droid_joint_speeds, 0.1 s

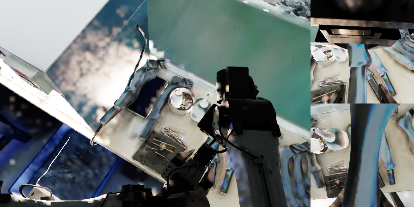R joints 27 114 106 -69 5 36, 392 -46 160, 23 2 -97, -16 -99 -6, 38. L joints -56 87 45 4 -39 -27, 305 -39 153, 87 -16 -47, -18 -98 1, 55. Camera 150 0 756, 35 20 -91, 50 -87 0

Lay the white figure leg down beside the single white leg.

[0.00, 0.00, -0.01, 0.00, 0.00, 0.00, 1.00, -0.01, 0.00, 0.01, -0.01, -0.01, -0.01, 0.41]
